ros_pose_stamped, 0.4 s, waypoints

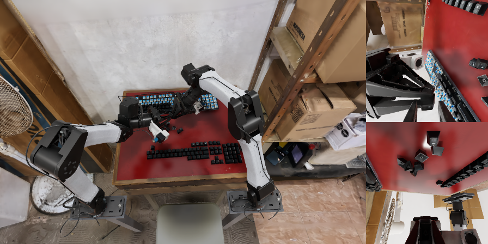R 344 0 124, -25 62 -74, -93 -37 0, 16. L 335 24 129, 35 -87 -34, -12 32 -94, 27. Camera -164 -28 853, 54 -1 -84, -4 -100 -1
right_pose: {position: {x: 0.3443, y: -0.0004, z: 0.1238}, orientation: {x: -0.773, y: 0.523, z: 0.298, w: 0.200}}
right_gripper: {position: 0.0156}
left_pose: {position: {x: 0.3348, y: 0.0244, z: 0.1294}, orientation: {x: -0.152, y: 0.804, z: -0.563, w: 0.113}}
left_gripper: {position: 0.0268}

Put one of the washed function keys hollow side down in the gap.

right_pose: {position: {x: 0.3440, y: -0.0005, z: 0.1238}, orientation: {x: -0.773, y: 0.523, z: 0.298, w: 0.199}}
right_gripper: {position: 0.0115}
left_pose: {position: {x: 0.3347, y: 0.0236, z: 0.1269}, orientation: {x: -0.159, y: 0.806, z: -0.560, w: 0.108}}
left_gripper: {position: 0.0263}
